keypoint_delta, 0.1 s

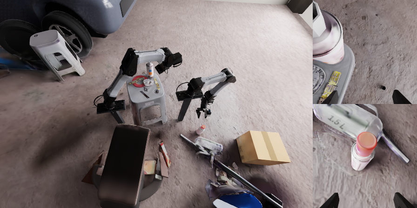R 449 1116 520, -5 70 -71, -99 -15 -7, 72. L 34 697 766, -22 76 61, 78 -24 58, 72. Camera 820, -1 86 52, 100 1 0

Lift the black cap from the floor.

R481505530508521534525512500 L492461532547517470561533475
